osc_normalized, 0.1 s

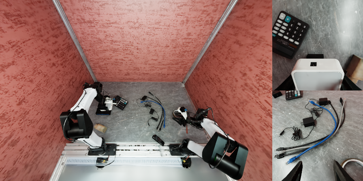R 231 -287 104, 51 65 -56, 75 -66 -8, 52. L 303 296 152, 2 -25 -97, -100 1 -3, 69. Camera -54 59 800, 64 -1 -77, 0 -100 1

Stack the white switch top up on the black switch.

[0.015, -0.069, -0.050, -0.049, 0.021, -0.039, -0.09, 0.025, 0.069, -0.054, 0.077, -0.006, 0.001, -0.16]
